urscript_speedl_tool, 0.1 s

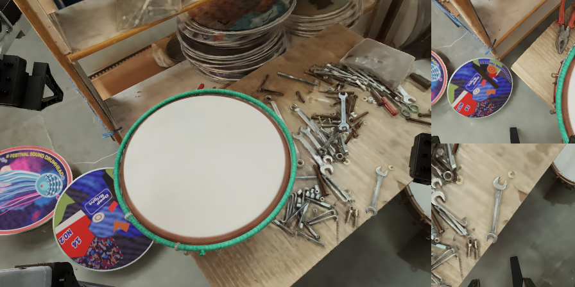R 306 468 231, 10 94 33, 95 1 -30, 31. L -328 342 335, 7 88 47, 98 2 -18, 92. Camera 655, -7 84 54, 100 8 0

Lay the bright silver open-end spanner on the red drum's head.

speedl(in_tool([-0.060, -0.050, 0.118, -0.06, -0.12, 0.16]), a=5) # right
rq_move(171) # right
speedl(in_tool([0.000, 0.000, 0.000, 0.00, 0.00, 0.00]), a=5) # left
rq_move(0) # left
